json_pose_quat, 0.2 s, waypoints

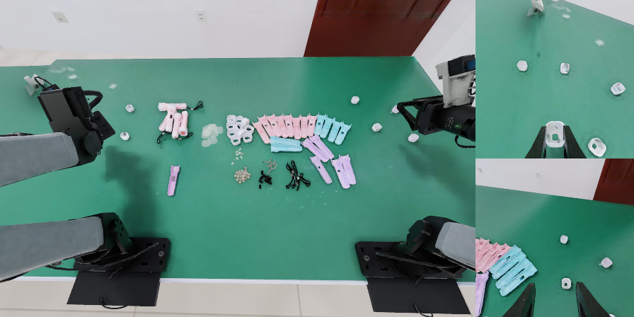R 324 -358 147, 85 26 -45, 29 -96 -1, 42. L 295 460 90, 62 57 -54, 68 -73 0, 18. Camera -68 43 522, 53 3 -85, 2 -100 -2
{"right": {"position": [0.324, -0.358, 0.147], "rotation": [0.081, -0.842, -0.123, -0.519], "gripper": 0.042}, "left": {"position": [0.295, 0.460, 0.090], "rotation": [0.174, -0.816, -0.322, -0.447], "gripper": 0.018}}

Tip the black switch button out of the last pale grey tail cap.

{"right": {"rotation": [0.081, -0.843, -0.122, -0.518], "gripper": 0.043}, "left": {"position": [0.291, 0.487, 0.062], "rotation": [0.231, -0.769, -0.370, -0.466], "gripper": 0.015}}
